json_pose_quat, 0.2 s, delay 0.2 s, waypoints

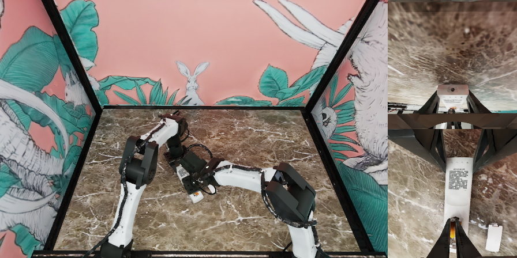R 277 75 36, 23 30 -93, 53 -84 -14, 9. L 364 120 17, -33 -16 -93, 50 -87 -3, 48. Camera -109 61 881, 63 0 -78, 1 -100 0
{"right": {"position": [0.277, 0.075, 0.036], "rotation": [0.118, -0.946, -0.262, -0.153], "gripper": 0.009}, "left": {"position": [0.364, 0.120, 0.017], "rotation": [0.034, 0.948, 0.257, -0.185], "gripper": 0.048}}

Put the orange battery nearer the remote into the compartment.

{"right": {"position": [0.273, 0.071, 0.035], "rotation": [0.112, -0.949, -0.264, -0.130], "gripper": 0.018}, "left": {"position": [0.367, 0.118, 0.010], "rotation": [0.036, 0.946, 0.267, -0.178], "gripper": 0.030}}
